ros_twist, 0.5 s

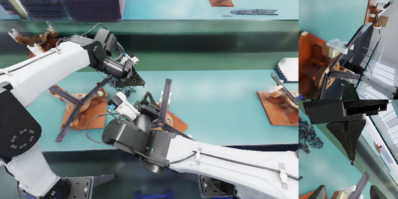R 283 6 190, 96 -6 -26, 16 -62 76, 59. L 358 10 186, -18 -86 -48, 6 -50 86, 2. Camera 69 -1 586, 47 -3 -88, -3 -100 2

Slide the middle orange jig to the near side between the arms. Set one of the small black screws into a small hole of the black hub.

right_twist: {linear: {x: 0.023, y: 0.014, z: 0.002}, angular: {x: -0.04, y: -0.17, z: 0.05}}
right_gripper: {position: 0.060}
left_twist: {linear: {x: 0.000, y: 0.000, z: 0.000}, angular: {x: 0.00, y: 0.00, z: 0.00}}
left_gripper: {position: 0.000}
